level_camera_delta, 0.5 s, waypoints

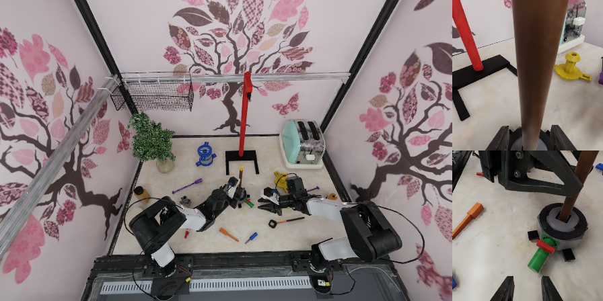R 155 817 360, -86 50 12, 14 1 99, 25. L 52 774 423, 62 27 74, 77 0 -64, 38. Camera 894, -1 76 65, 100 1 0

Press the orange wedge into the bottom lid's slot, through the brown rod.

R498502494492503496501 L453498465483500517501
